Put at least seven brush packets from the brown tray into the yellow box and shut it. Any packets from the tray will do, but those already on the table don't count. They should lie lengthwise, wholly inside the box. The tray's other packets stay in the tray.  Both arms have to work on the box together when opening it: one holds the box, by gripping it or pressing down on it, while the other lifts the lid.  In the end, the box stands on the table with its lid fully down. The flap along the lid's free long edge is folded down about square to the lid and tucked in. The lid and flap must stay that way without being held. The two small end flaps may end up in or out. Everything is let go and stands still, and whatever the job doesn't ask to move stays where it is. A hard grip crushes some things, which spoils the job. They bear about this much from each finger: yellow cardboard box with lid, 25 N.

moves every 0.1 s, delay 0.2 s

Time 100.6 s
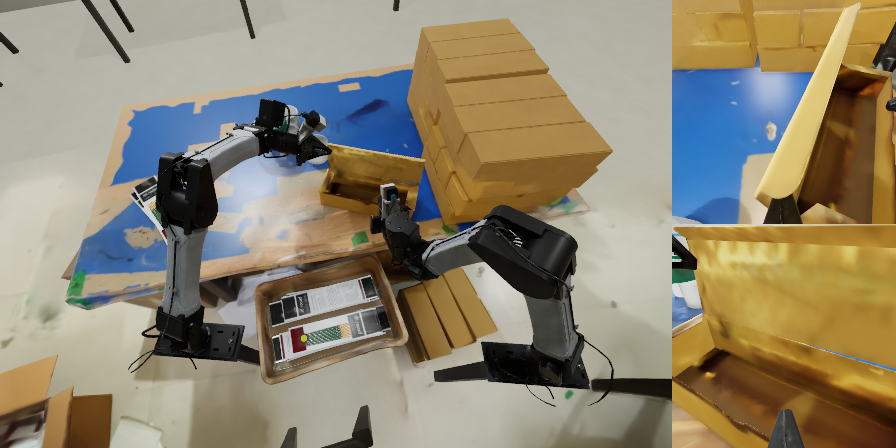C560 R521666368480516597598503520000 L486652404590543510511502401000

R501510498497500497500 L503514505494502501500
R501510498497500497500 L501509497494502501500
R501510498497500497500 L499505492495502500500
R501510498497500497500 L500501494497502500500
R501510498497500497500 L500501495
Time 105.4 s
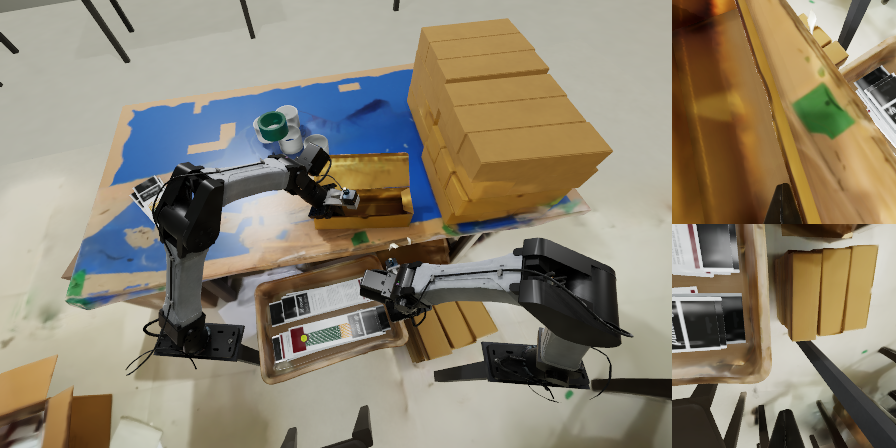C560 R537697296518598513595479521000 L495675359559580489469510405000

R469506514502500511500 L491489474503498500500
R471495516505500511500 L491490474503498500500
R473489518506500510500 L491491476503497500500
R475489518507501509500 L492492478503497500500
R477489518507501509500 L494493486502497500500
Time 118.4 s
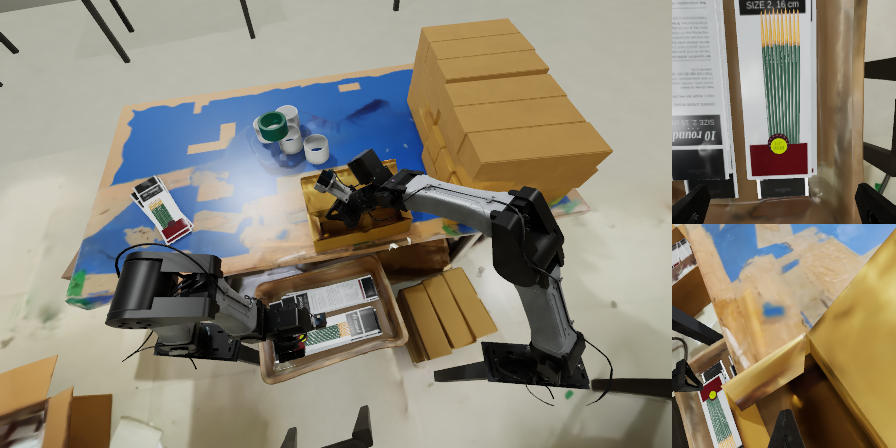C560 R484661350424564507529525592000 L460713284526596504522498402094

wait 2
R499509500 L502508501501500498500
R498517500 L505517501501500496500
R497526502 L507532502501500494500
R497536502 L507542502502500493500
R498544501 L511542502502500491500
R499545500 L519537503503500487500
R497534500 L524527504502500486500
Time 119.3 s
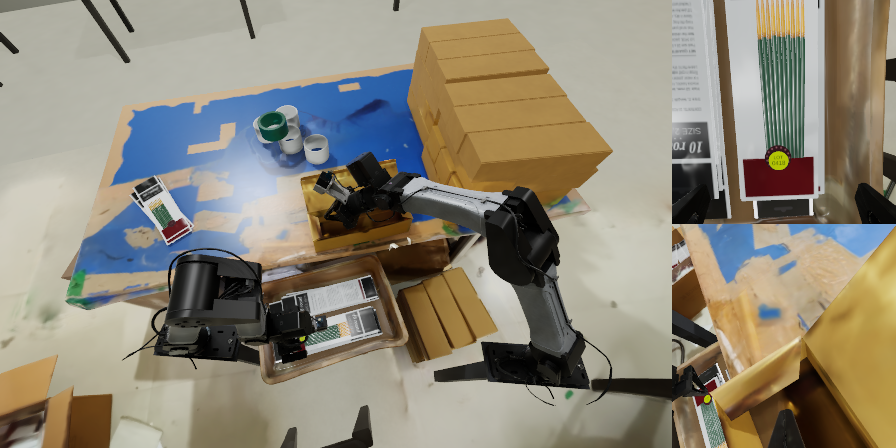C560 R483665351423564507529525592000 L460724285527596505522499402094

R494523500 L521520503502500488500
R491514498 L514516502501500491500
R489510498 L507517501501500495500
R486507497 L499520500
R483505497 L496521500
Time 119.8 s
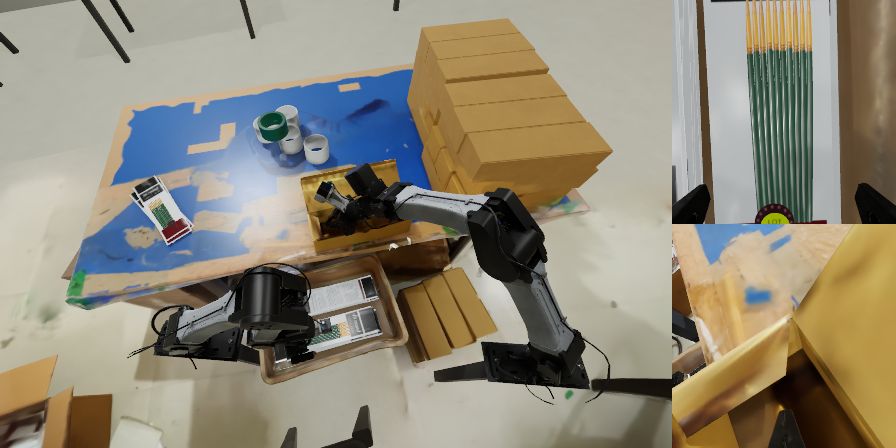C560 R482674352424565506529525592000 L466735285538592506522498402094

R486501499 L494522500
R491499500499503499500 L492522500
R495495501499503499500 L492515499
R496493501498503498500 L492509499
R493488499498503498500 L491505499
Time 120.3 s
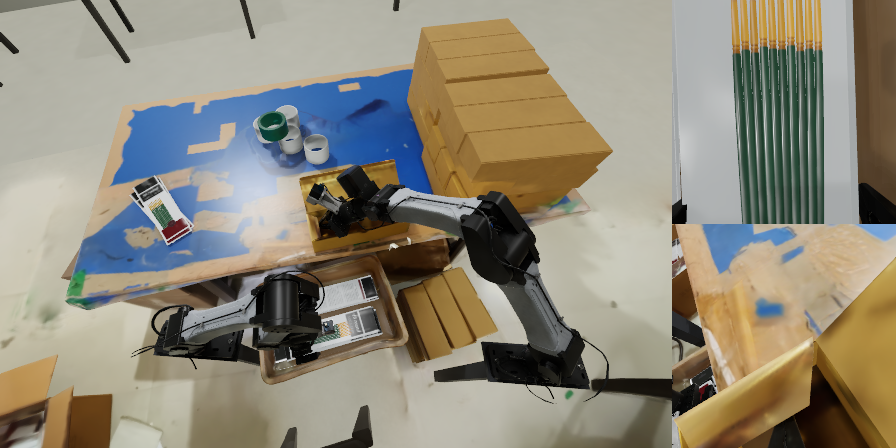C560 R477673350423563506527525593000 L468742286540591507522498402094

R490483498498503498500 L491505500
R487484496498502498500 L489505500
R486487494498502498500 L489505499
R484497494497503497500 L490505499500501502460
R483507493496503496500 L491503499500500502460
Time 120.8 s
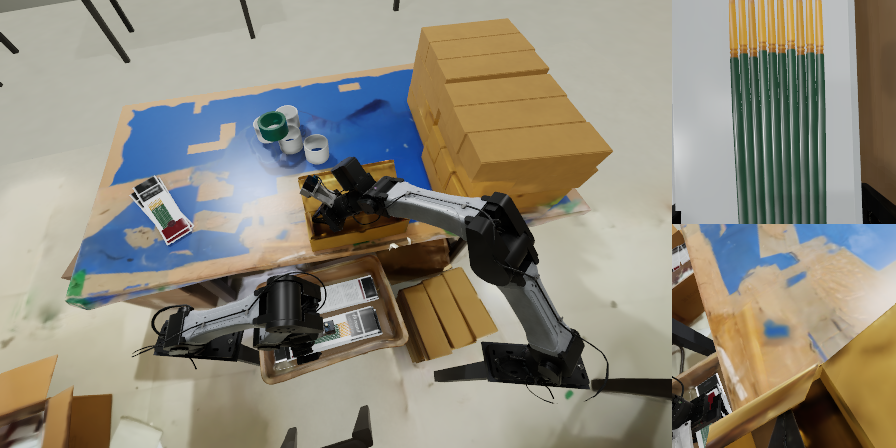C560 R473664351422562507527524593000 L469743286541591507522498402094

R481515493496503495500 L494501499499500501460
R480517493496503495500 L495501498499501502460
R486512494496503495500 L495501498499501502460
R492505496496504495500 L495502498499501502460
R500493499497504496500 L495502498
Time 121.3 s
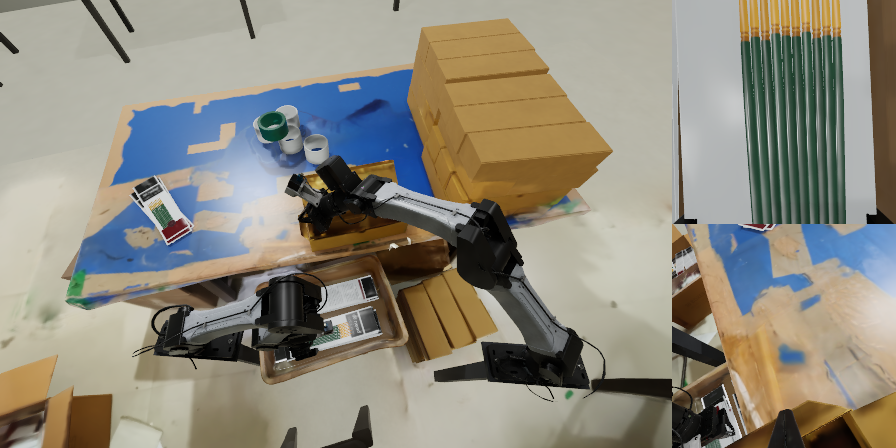C560 R464662348421562506526524594000 L467744286541591509523499403074

R503484501498504497500 L496502498
R512488502498504497500 L496501498
R520493502497503496500 L496501498
R537497502497503497500 L497501499
R550492503499503498500 L497501499
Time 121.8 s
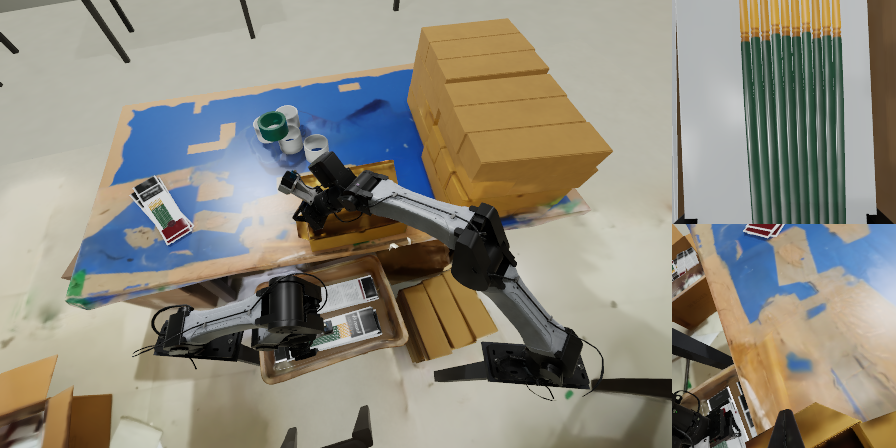C560 R462658347422563506527525593000 L467744286540591508522499403074

R550483506 L497501499
R538472511505501505500 L497501499
R518473508506499506500 L497501499
R506480501504498505500 L497501499
R500487498503498503500 L498501498
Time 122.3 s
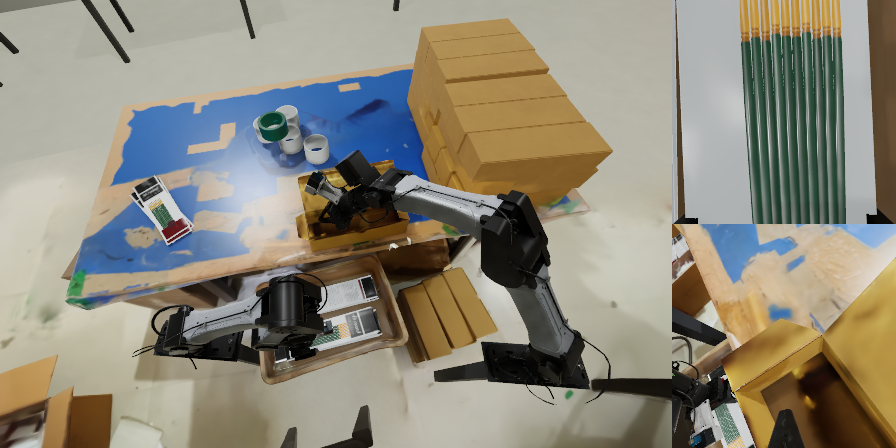C560 R480661349427568506532528591000 L467744286540591508522499403074

R500489497502499502500
R501490497
R501490498
R501489498
R499489499
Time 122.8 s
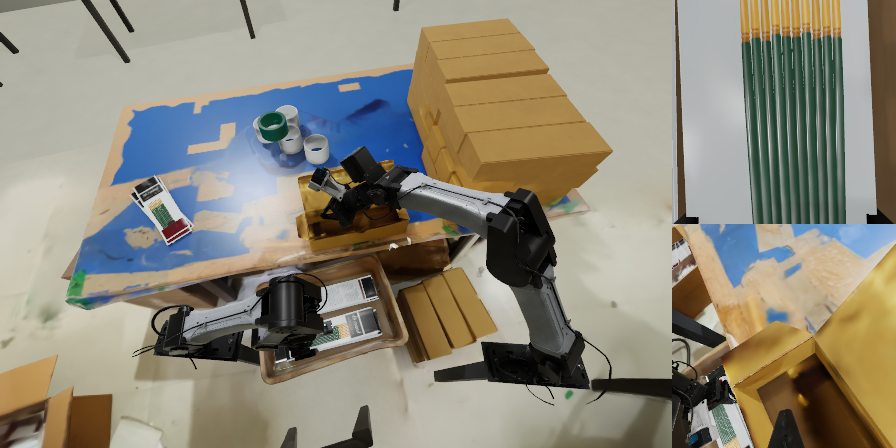C560 R481660349425566506531527591000 L467744286540591508522499403074

R499492499
R500498499
R500503499
R500504499
R500503499
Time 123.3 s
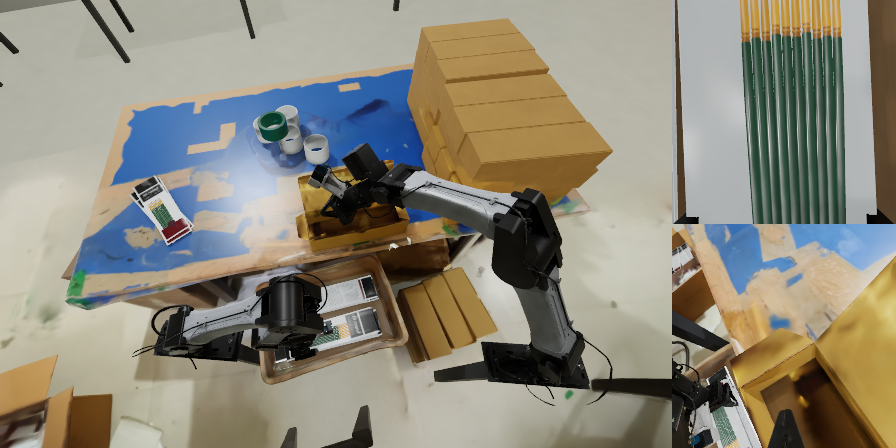C560 R481656349424564507530525592000 L467744286540591508522499403074

R500503499
R500503500
R500502500
R500502500
R500502500
R500502500
R500502500
R500502500
R500502500
R500502500
R500502500
R500502500
R507499496 L499493500
R514496491 L499486500
R529491482 L499472500
R540478478503501502500 L506461502501499497490
R553471481509506505500 L514445505502498494490
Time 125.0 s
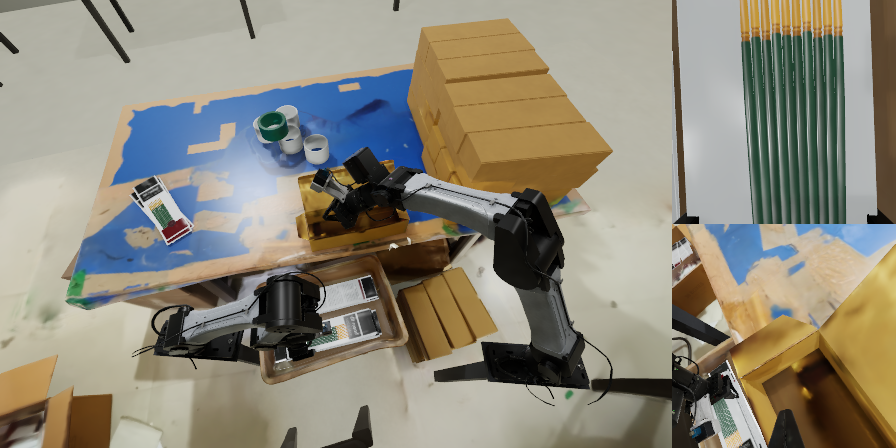C560 R484659347426567505531527591000 L464742285536593506521498402074

R562471490514510508500 L526432508503498490490
R570480499517516508500 L538419510504498487490
R571488507519519507500 L544414511504498487490
R571492509521521507500 L538415511504497490490
R570491509522521507500 L531417511504497493490
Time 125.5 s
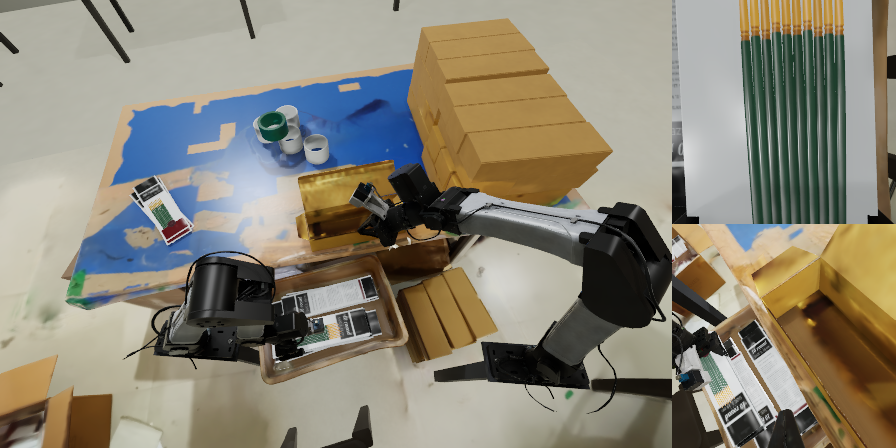C560 R508656334426566515538523590000 L460721284532595503520497402074

R566489510521521507500 L524418512504497496490
R561487511520520507500 L522416513504497497490
R547487512517516506500 L521412515504497496490
R536489511514513504500 L521409517504497494490
R520490511510508503500 L519409523504497493490
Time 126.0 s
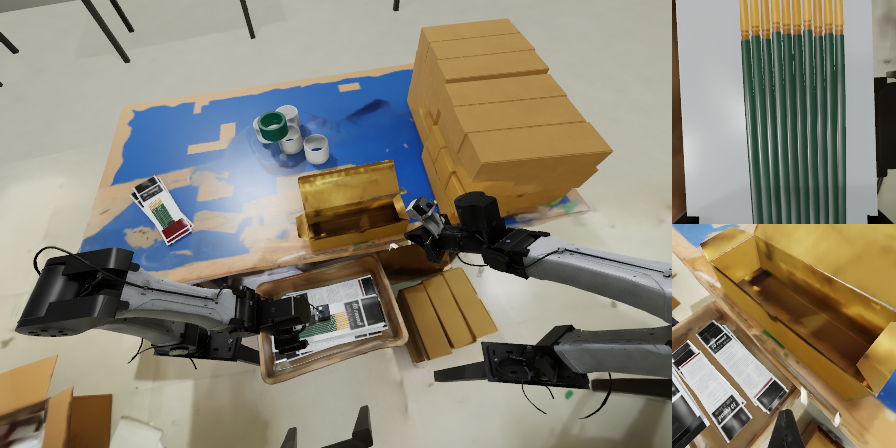C560 R536657332430557543557509582000 L467691285533594503519496402074

R511492510508505502500 L518410528504497492490
R506493508506504501500 L517421542504498492490
R505495507505503501500 L516430553505499491490
R505496506504503501500 L514446566506500491490
R505496505504503501500 L515458573506502491490
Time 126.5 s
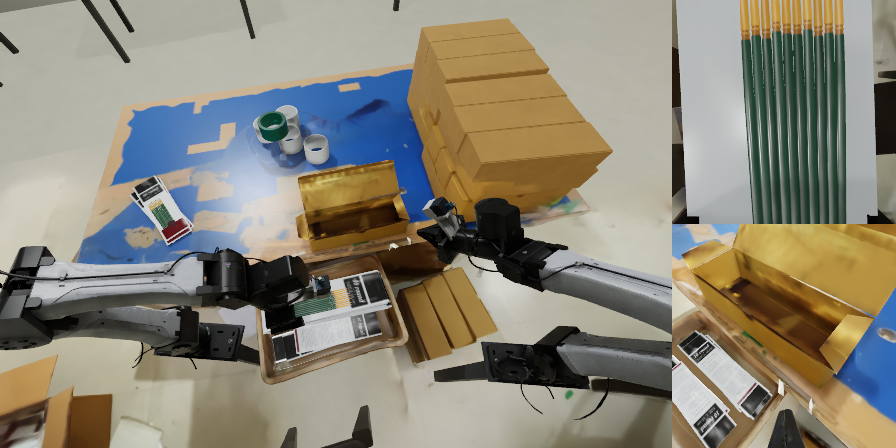C560 R542656333431551551562505578000 L466664293529596502523495403074

R504497505503503500500 L517467579507504491490
R503497504 L519469582508506490490
R502498503 L523467584510507489490
L524466586511507490490
L529471581511507495490
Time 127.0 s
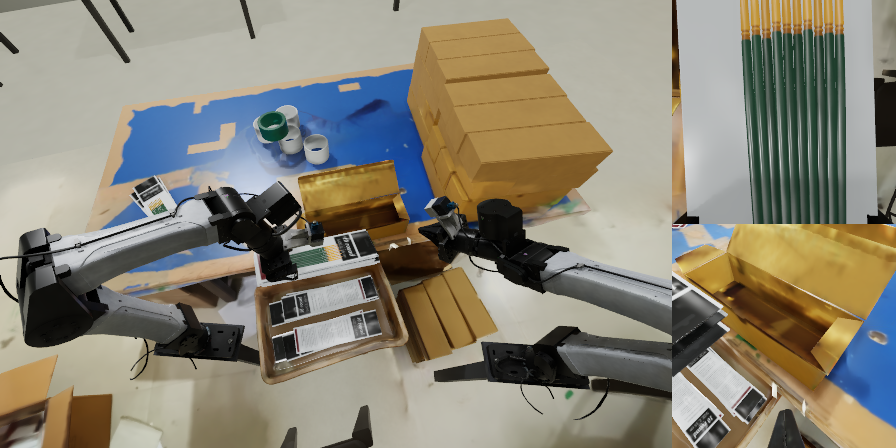C560 R543655335432549555564502577000 L462657318524597497528491404074

L532476576510506501490
L532481563509505504490
L527485553509503505490
L516485537509501503490
L511484528510500499490
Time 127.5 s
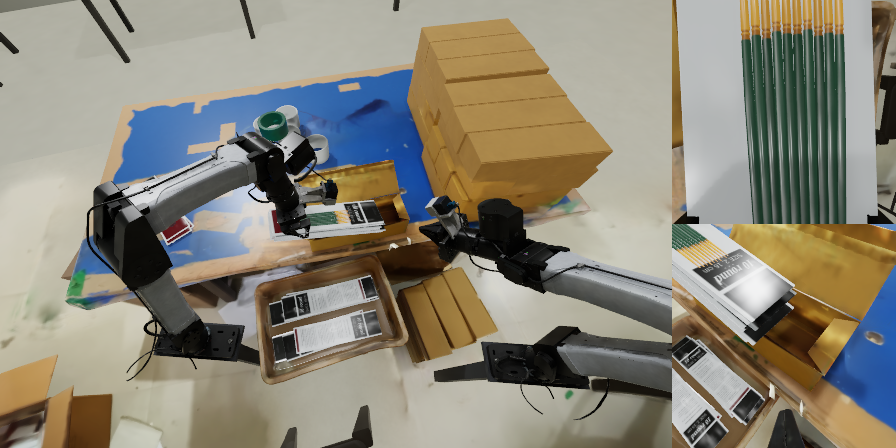C560 R543655335433549555564502577000 L469654342518598493522489403074

L509483522511499497490
L510485522512499496490
L511486522512499495490
L511486523512499495490
L511487522511499495490
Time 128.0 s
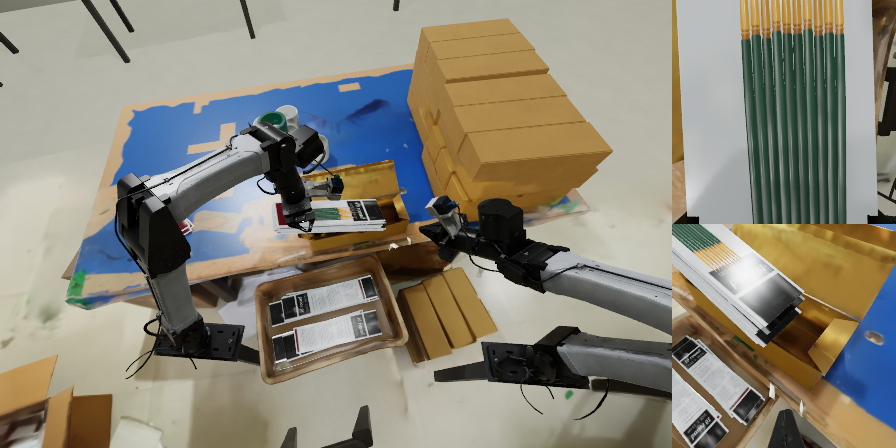C560 R543655335433549555564502577000 L469653345513599492521489403074

L511489518509499495490
L510492513507499495490
L508496508504499496490
L505497504502499497490
L503498502
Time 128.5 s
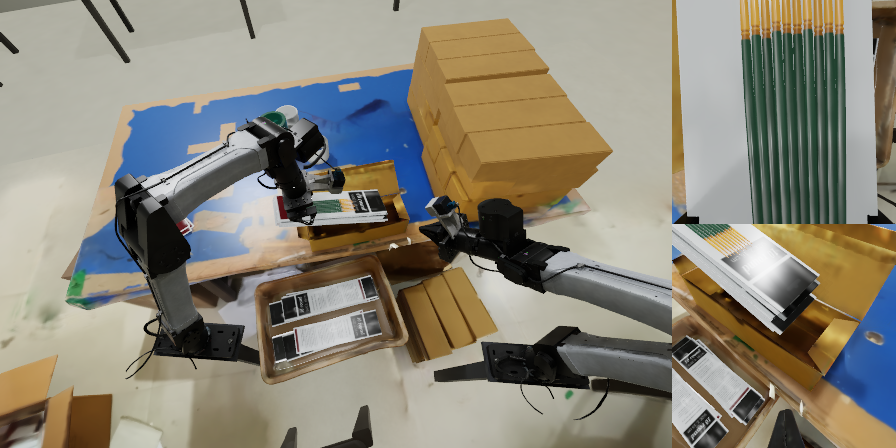C560 R543655335433549555564502577000 L471650349514599500521496402074

L502498500
L501498499
L500498499
L500498499
L500498498
